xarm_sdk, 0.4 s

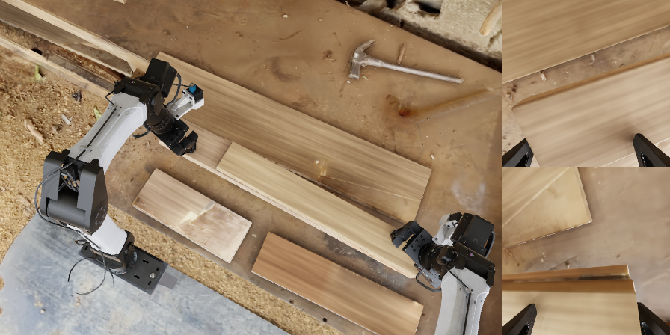R 327 -278 85, 19 30 -93, -25 -91 -34, 95. L 314 324 93, 12 -20 -97, -28 -95 16, 95. Camera 24 -32 1144, 28 15 -95, 47 -88 0
right.set_servo_cartesian([327.0, -277.9, 84.6, -159.9, -5.5, -17.5])
right.set_gripper_position(850)
left.set_servo_cartesian([314.3, 323.8, 92.6, 170.6, -9.7, -14.7])
left.set_gripper_position(850)

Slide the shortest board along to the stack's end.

right.set_servo_cartesian([409.6, -195.1, 135.7, -152.2, -4.3, -13.0])
left.set_servo_cartesian([378.7, 272.1, 130.4, 161.4, -11.8, -15.7])
